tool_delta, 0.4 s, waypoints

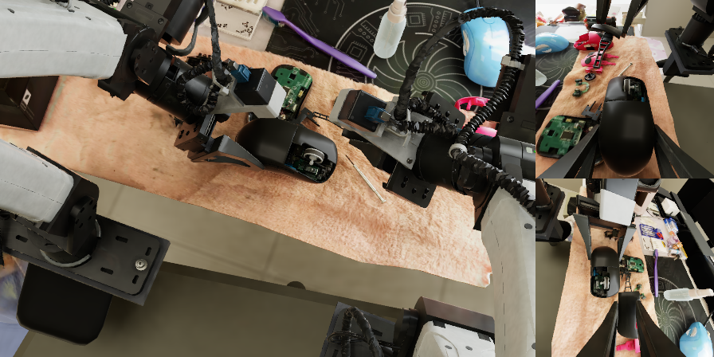R 104 602 285, -61 61 51, 40 -32 86, 23. L -7 665 307, 78 56 -27, -32 -1 -95, 62. Camera 720, 0 93 36, 100 0 0

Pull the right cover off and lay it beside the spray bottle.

R472527510508493505495 L500500500500500500487
